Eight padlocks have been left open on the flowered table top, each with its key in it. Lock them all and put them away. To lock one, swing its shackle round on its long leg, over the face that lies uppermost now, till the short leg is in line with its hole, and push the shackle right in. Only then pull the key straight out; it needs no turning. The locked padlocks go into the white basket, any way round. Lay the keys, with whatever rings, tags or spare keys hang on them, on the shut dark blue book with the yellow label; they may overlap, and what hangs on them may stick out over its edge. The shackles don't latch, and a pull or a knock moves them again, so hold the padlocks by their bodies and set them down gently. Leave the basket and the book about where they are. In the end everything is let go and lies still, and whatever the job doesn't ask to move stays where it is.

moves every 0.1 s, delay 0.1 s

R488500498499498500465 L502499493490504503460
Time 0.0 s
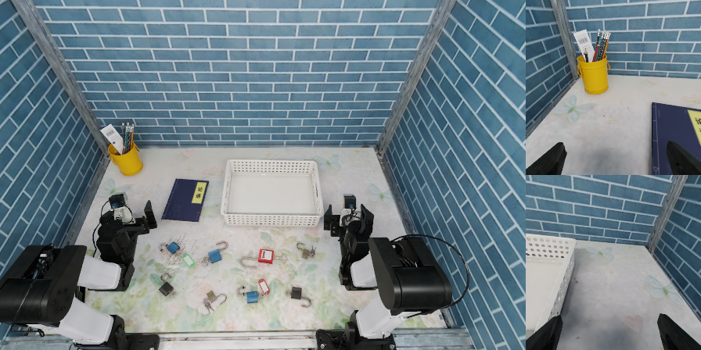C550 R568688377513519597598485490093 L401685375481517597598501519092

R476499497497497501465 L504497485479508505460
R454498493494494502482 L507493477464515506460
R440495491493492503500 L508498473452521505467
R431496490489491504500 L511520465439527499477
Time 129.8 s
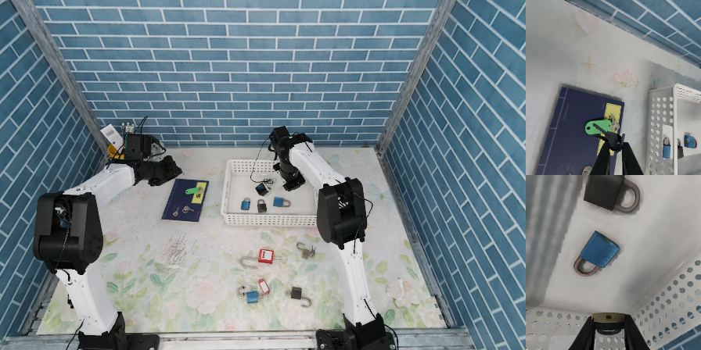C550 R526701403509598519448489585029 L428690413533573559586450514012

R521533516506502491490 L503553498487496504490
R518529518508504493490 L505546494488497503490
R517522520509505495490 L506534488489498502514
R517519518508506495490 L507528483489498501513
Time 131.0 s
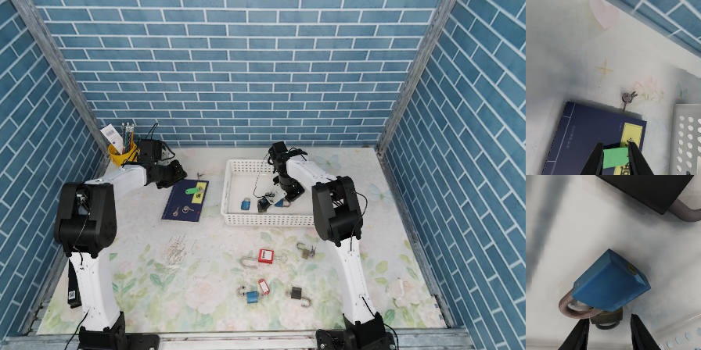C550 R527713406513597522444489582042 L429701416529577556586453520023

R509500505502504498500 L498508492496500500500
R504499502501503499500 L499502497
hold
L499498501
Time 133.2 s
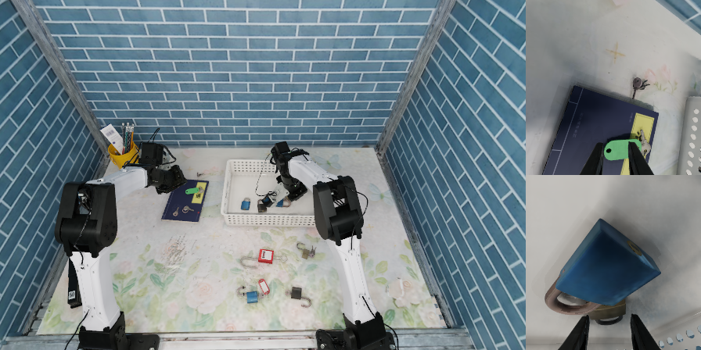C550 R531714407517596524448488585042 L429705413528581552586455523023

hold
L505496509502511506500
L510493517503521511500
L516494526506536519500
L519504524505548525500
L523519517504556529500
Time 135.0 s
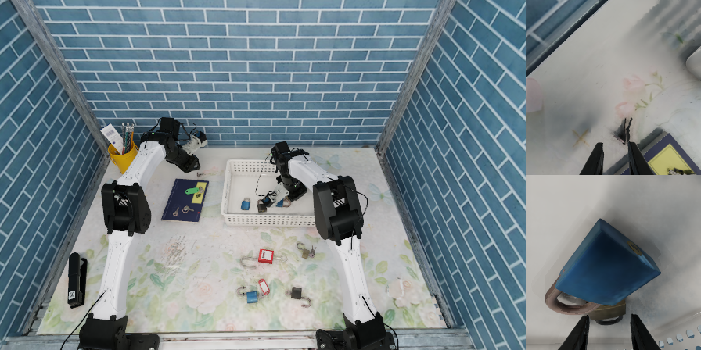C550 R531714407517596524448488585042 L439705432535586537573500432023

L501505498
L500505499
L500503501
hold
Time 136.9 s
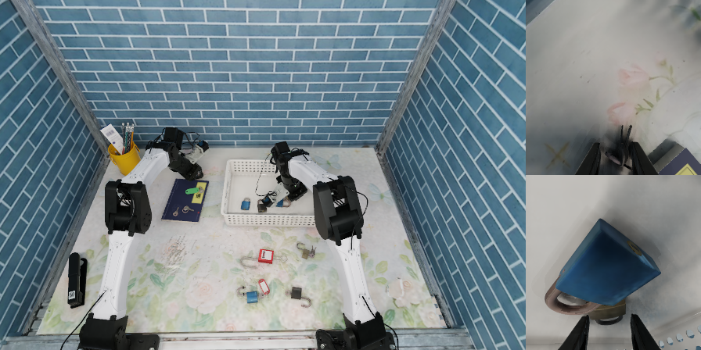C550 R531714407517596524448488585042 L440715432536586535572498431029

L499495498500500500500
L499495498
L499495498
L499494498500499500484
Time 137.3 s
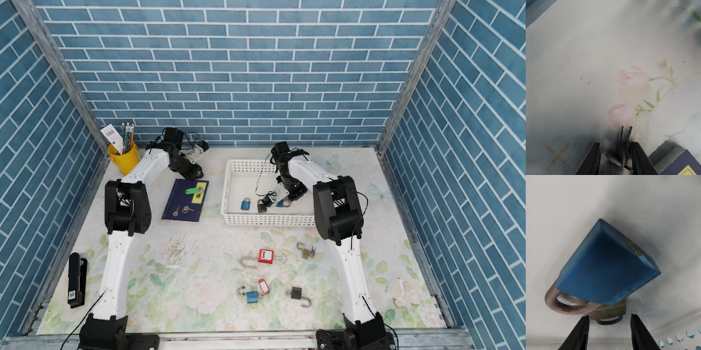C550 R531714407517596524448488585042 L440715432536586536572498431029

L499495498500499500484
L499495498500499500490
L499495498500500500493
L499495498500500500493
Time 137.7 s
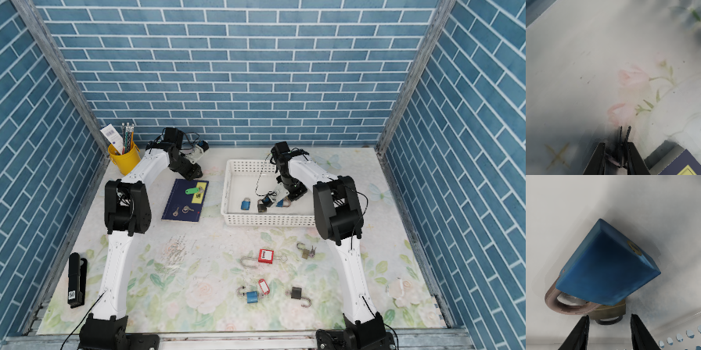C550 R531714407517596524448488585042 L440715431536586536572498431020

L500495499500500500493
L500495499500500500480
L500495500
L500495501
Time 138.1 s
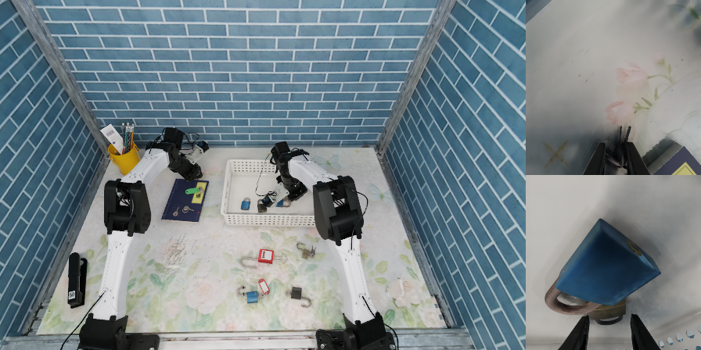C550 R531714407517596524448488585042 L440715431536587535572497431020

L500495501
L500495502
L500492502
L500489502
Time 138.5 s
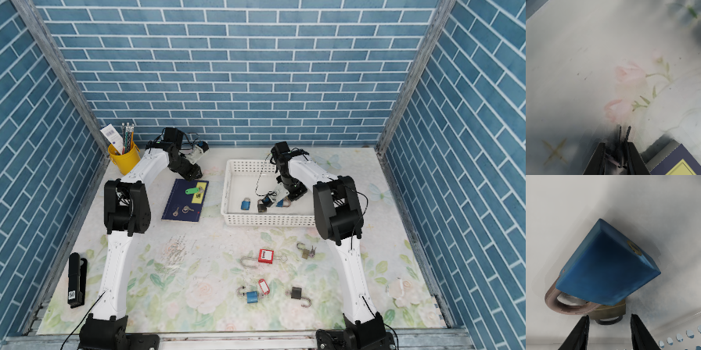C550 R531714407517596524448488585042 L440715430536587534572497431020

L499484502
L499479502
L499473503
L498472502
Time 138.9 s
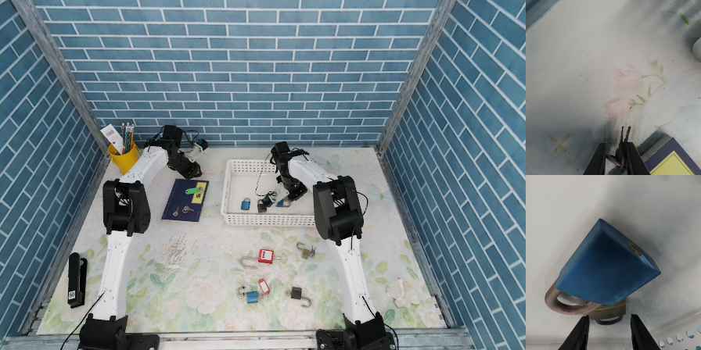C550 R531714407517596524448488585042 L440710430536587534572497431020

L498480501
L498488501
L499495500
L499497501
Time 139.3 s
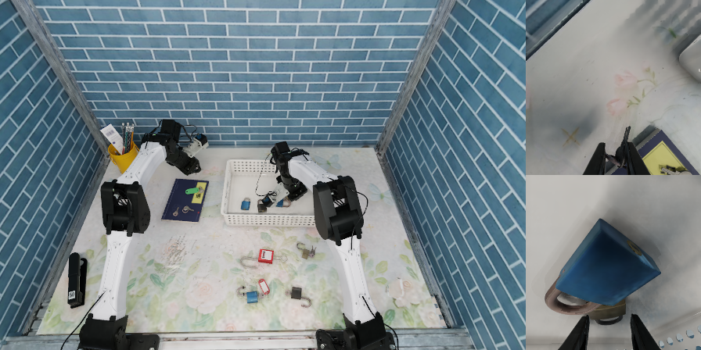C550 R531714407517596524448488585042 L440706430536587534572497431020

L499497503
L499497503
L500497504
L501499503
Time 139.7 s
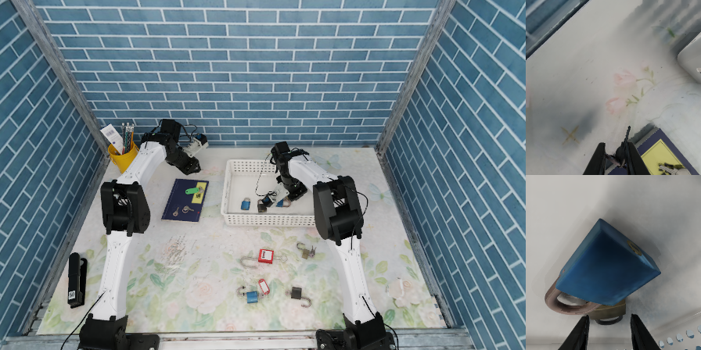C550 R531714407517596524448488585042 L440705430536587534572497431020

L500499502
L500502501
L500504500
L501504500
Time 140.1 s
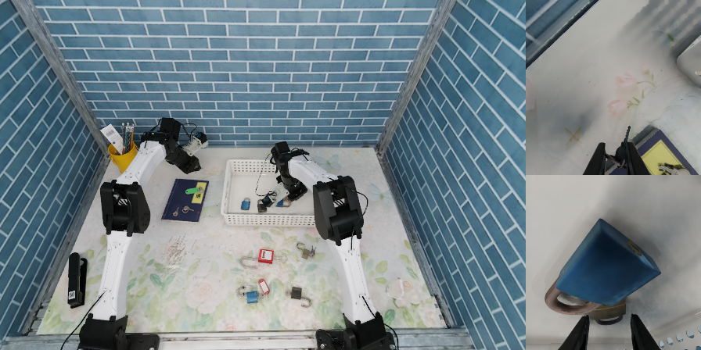C550 R531714407517596524448488585042 L440704431536586536572498431020

L500504500
L500504500
L500504500
L501504500
L500504500
L500504500
L500504500
L500504500
L500504499
L500504499
L500504499
L500504499
L500504499
L496504487
L492504475
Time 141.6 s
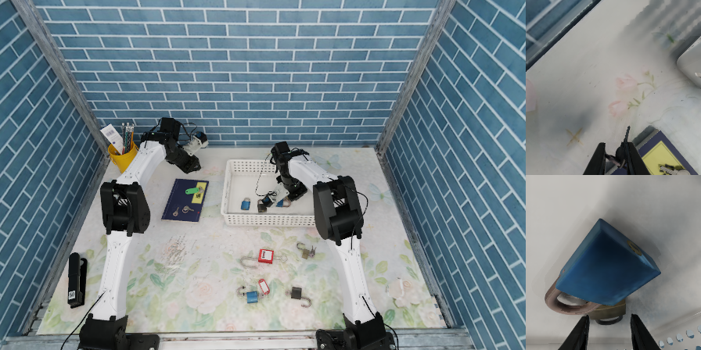C550 R531714407517596524448488585042 L440705431536586536572498431019

L486497457
L483472457508500500490
L480472456508499500490
L479477466510499499490
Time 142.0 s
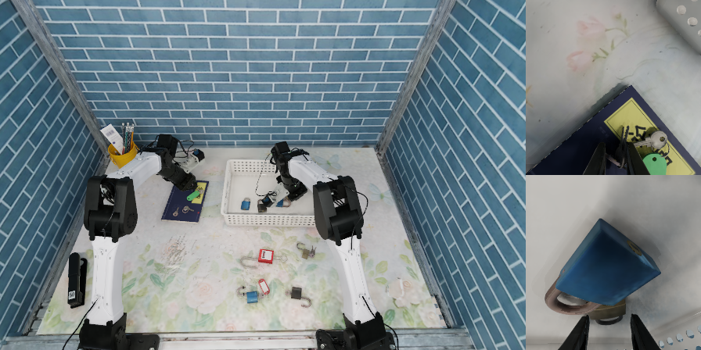C550 R531714407517596524448488585042 L436711409536590527572492431019

L483487481511499499490
L487497487509500499490
L492500496508501500490
L494498500508501500490
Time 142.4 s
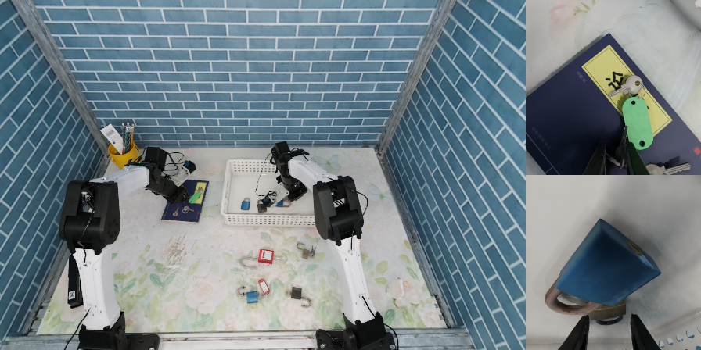C550 R531714407517596524448488585042 L433712401536588530572494431019

L494496502506500501490
L493495502504499501490
L493495502502499502514
L493495501502499502514
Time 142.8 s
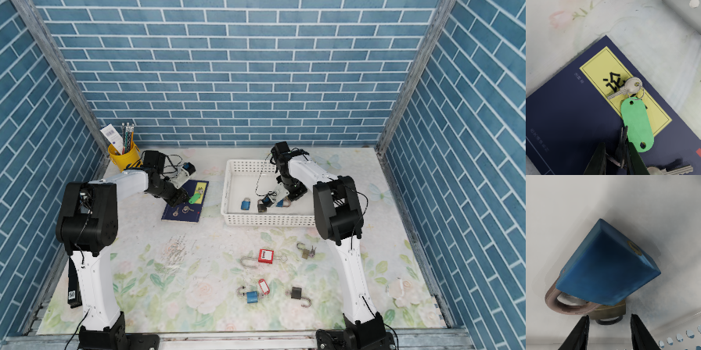C550 R531714407517596524448488585042 L433712401538586534571496430019

L493495501501499502513
L493496501
L493496501
L494496501
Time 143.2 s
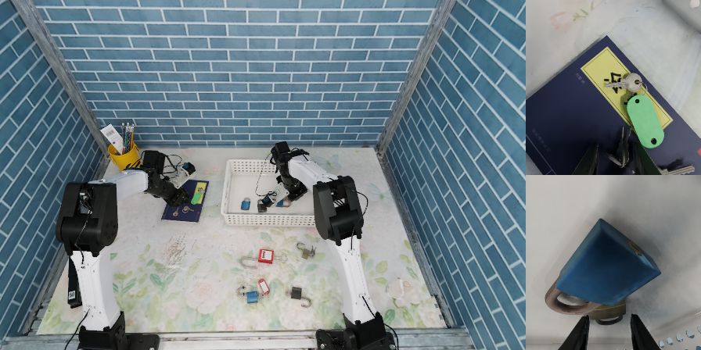C550 R531714407517596524448488585042 L432712401538586534571496430032

L496496500
L498496500
L500496499
L501496499
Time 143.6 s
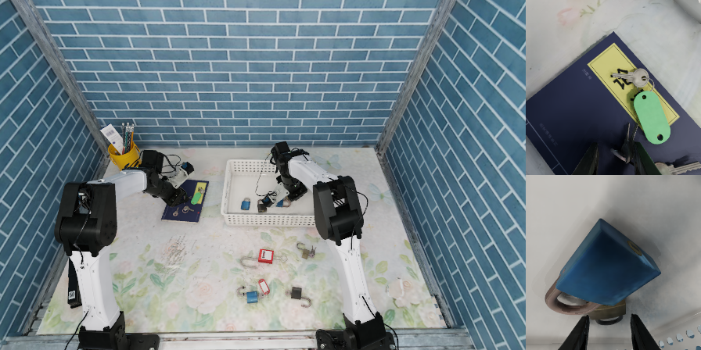C550 R531714407517596524448488585042 L431712402536586535572498431032

L501498499
hold
hold
hold
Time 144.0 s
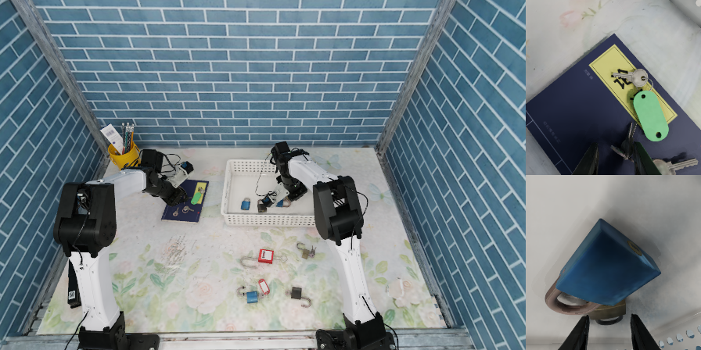C550 R531714407517596524448488585042 L431711401536587535572498431032

hold
hold
hold
hold
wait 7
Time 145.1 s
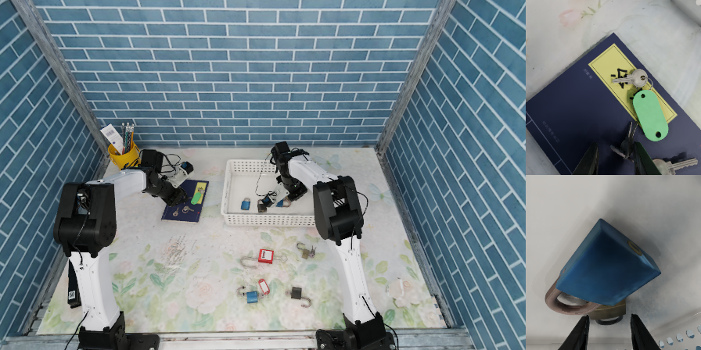C550 R531714407517596524448488585042 L431711401536587535572498431032

hold
hold
hold
hold
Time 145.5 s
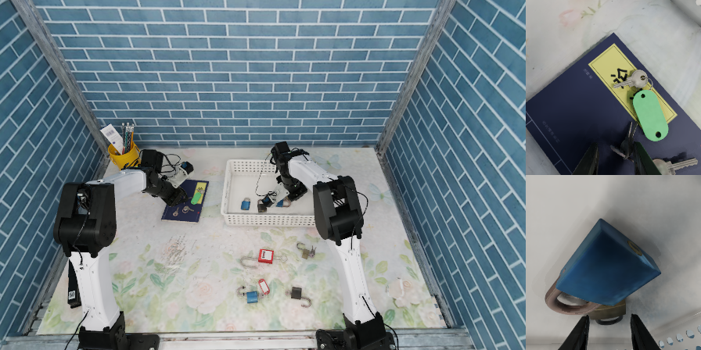C550 R531714407517596524448488585042 L431711401536587535572498431032

hold
hold
hold
hold
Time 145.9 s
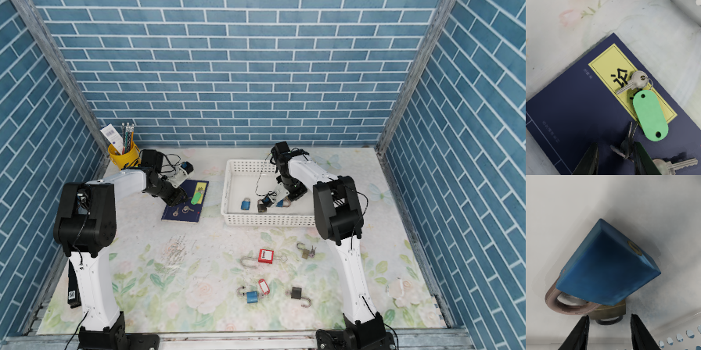C550 R531714407517596524448488585042 L431711401536587535572498431032

hold
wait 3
R500488500 L498488499
R500476500 L496476496
R499451501501500501517 L499458486500496496488
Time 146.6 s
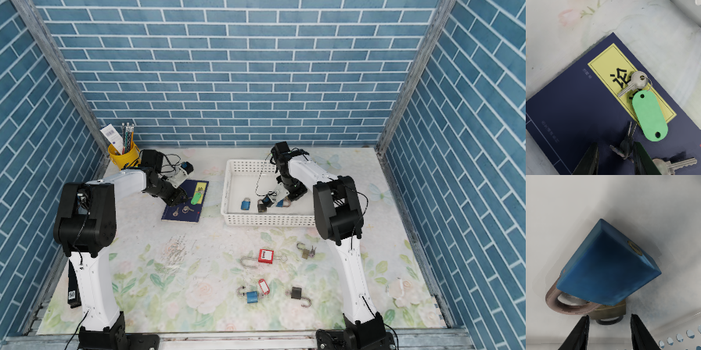C550 R531713407517596523448489585042 L431711400536587534572497431032

R498428503502500502517 L501440479502493493488
R496419496503502504509 L511434462501485486493
R494423483501503506500 L520440446498480480500
R489446459497504508500 L529451435493476473500
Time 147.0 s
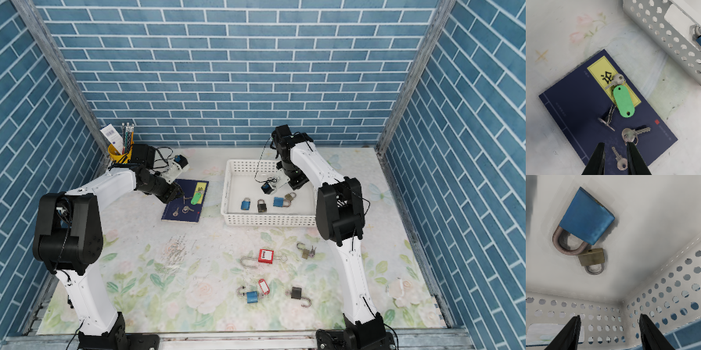C550 R530691409514595529449482584058 L432692389540582540578492438021

R482466444495506510500 L536455436491474468500
R472488428494507512500 L539454440490474465500
R463500423495508515500 L539452442488474463500
R459507424495510517500 L535454447488478466500
